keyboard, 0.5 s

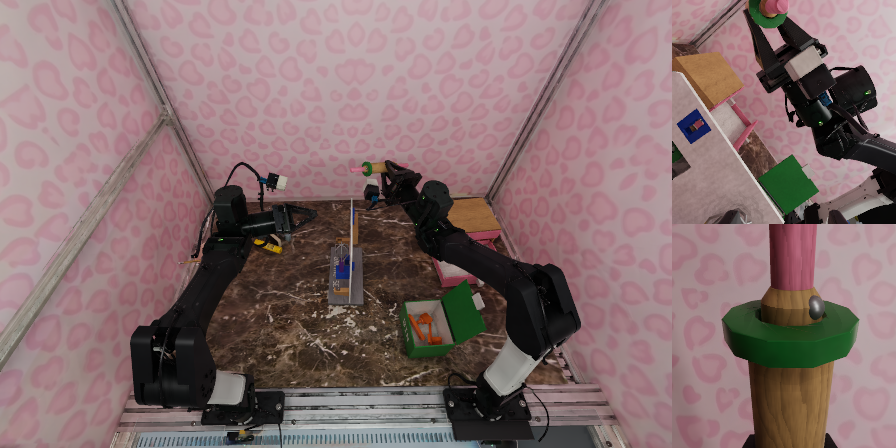R 129 509 614, -43 -14 89, 31 -95 0, 27. L -70 525 463, 96 6 27, 21 -81 -55, 44. Camera 873, -1 77 64, 100 2 0

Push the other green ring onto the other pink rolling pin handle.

R> d1 w1 k24 q9 j47 x10 L> d21 f50 w45 i18 e7 j5
